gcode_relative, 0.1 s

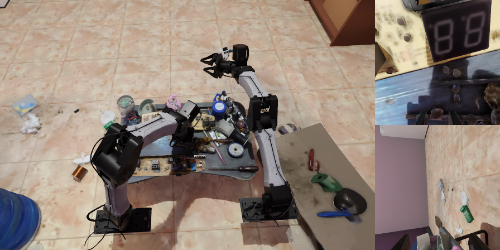R 665 -101 113, 45 86 -25, -5 -26 -96, 60. L 309 32 39, 22 -6 -97, -28 -96 -1, 24. Camera -121 26 888, 50 -2 -86, -8 -100 -2

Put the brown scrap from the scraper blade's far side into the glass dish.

T1 G91 G1 X0.0 Y0.0 Z0.0 A0.0 B0.0 C0.0 S60.1
T2 G91 G1 X-0.6 Y0.2 Z-0.2 A0.1 B0.1 C0.0 S23.2
